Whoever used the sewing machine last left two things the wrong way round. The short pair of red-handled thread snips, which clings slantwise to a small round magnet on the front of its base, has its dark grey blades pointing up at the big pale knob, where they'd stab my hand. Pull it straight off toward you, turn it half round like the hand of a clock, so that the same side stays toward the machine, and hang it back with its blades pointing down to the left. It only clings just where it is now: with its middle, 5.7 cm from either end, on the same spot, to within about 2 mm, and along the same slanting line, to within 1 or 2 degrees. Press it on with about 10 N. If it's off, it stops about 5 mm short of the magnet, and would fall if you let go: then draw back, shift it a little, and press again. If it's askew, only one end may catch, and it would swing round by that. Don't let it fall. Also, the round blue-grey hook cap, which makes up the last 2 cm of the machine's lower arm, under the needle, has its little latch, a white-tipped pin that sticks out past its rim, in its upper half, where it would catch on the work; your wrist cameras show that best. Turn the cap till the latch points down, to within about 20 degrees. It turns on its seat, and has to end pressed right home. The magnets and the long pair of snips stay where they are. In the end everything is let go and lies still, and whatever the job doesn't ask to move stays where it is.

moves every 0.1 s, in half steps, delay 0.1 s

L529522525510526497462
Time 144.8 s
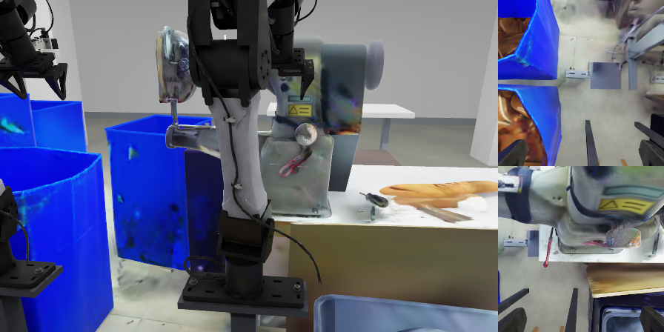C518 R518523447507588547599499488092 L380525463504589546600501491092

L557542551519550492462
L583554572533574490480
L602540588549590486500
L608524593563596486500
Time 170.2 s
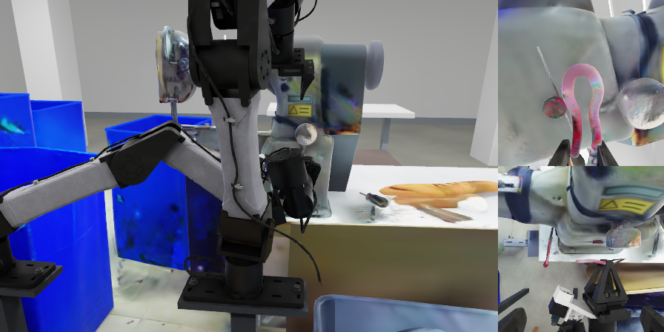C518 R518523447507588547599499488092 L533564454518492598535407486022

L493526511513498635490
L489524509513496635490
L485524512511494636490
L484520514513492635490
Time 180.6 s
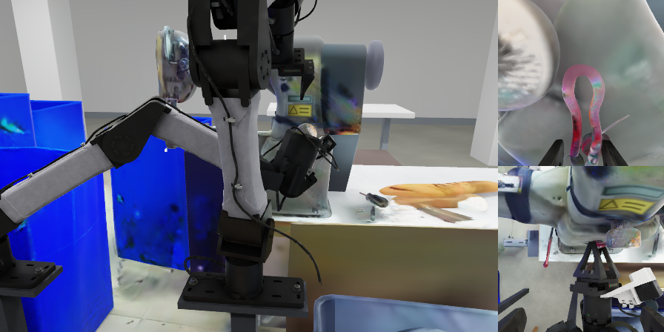C518 R518523447507588547599499488092 L528566464514511599567573483032

L497498490
L499496492
L501496490
L502494488
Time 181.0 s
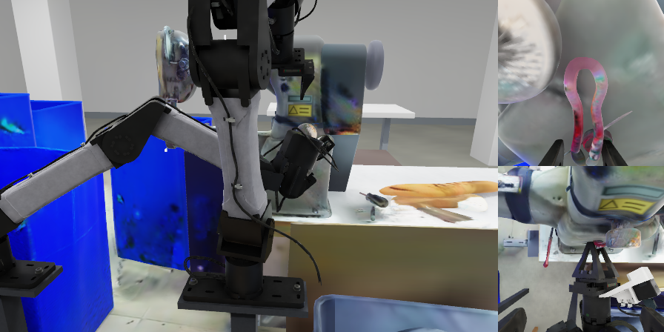C518 R518523447507588547599499488092 L527567464512511599567573484032

L504494485500500500525
L502492486502500500525
L505492473502500498514
L505492459502498498500
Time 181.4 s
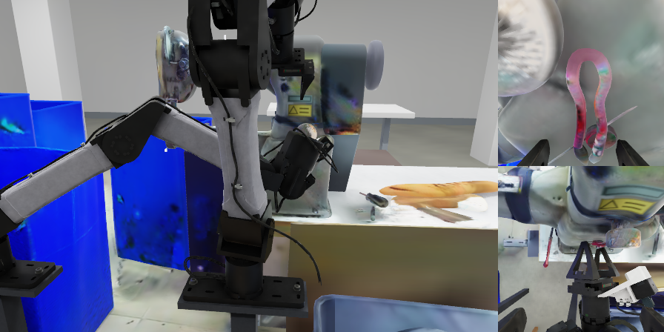C518 R518523447507588547599499488092 L526567464509510599566573486056

L506492447504498498500
L505494441
L504492453503498496500
L502494469
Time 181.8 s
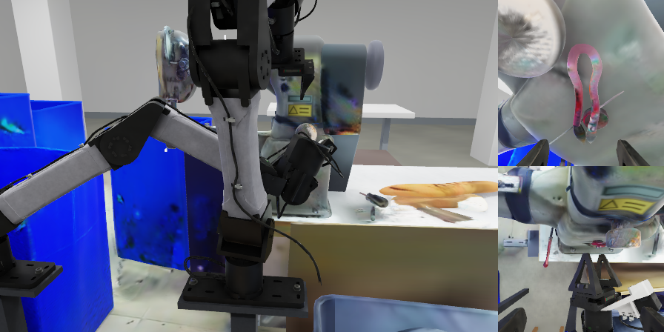C518 R518523447507588547599499488092 L526567457508509599567573488056

L500494484
L501494492
L503494494
L505494493
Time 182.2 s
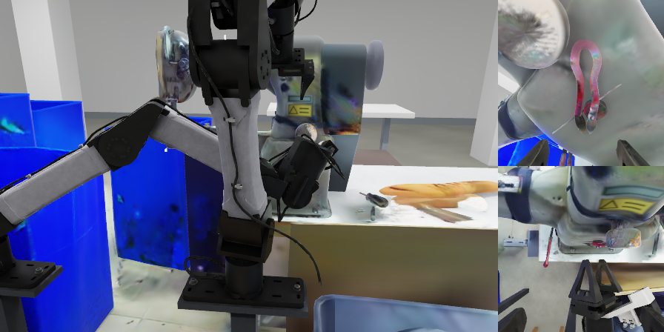C518 R518523447507588547599499488092 L526567455506508600568573490056

L507494493
L507494493
L505494493
L505496495
L504496498
L504496500
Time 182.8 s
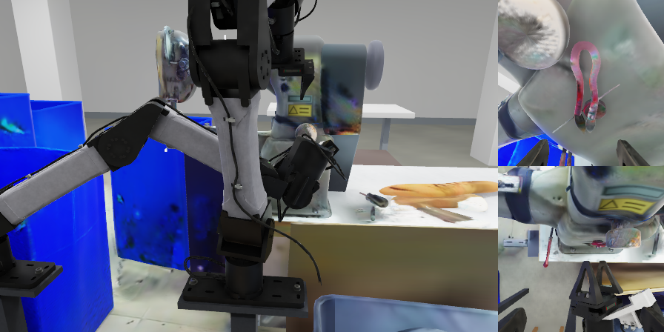C518 R518523447507588547599499488092 L526567454506508599568573490056

L502498500
L502496500
hold
hold
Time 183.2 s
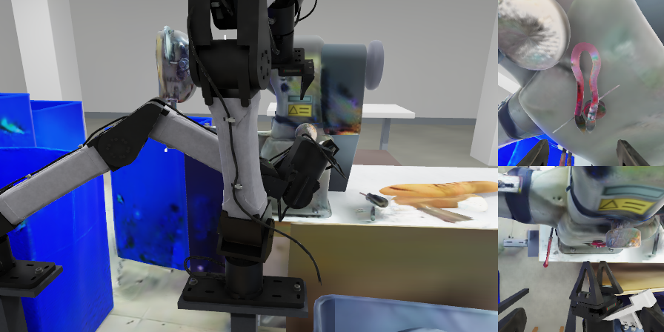C518 R518523447507588547599499488092 L526566454506508599568573490056

hold
hold
hold
hold
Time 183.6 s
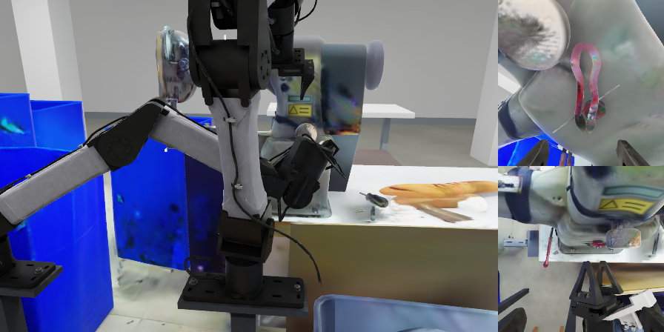C518 R518523447507588547599499488092 L526566454506508599568573490056

hold
hold
hold
hold
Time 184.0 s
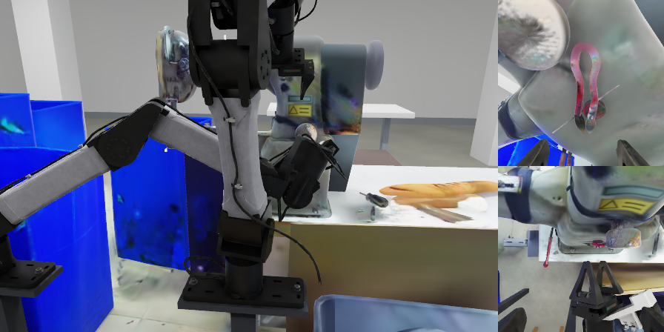C518 R518523447507588547599499488092 L526566454507508599568573490056

done
